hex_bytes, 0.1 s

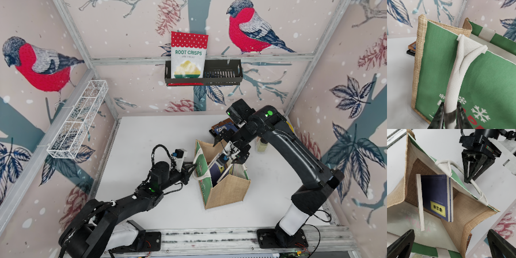R 112 605 379, -41 91 5, -72 -35 60, 90. L -13 732 397, 75 25 61, 66 -30 -69, 14. Camera 899, -1 77 64, 100 2 0

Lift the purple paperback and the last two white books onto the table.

7E27E187185D7ED81902E800800800800800800E42
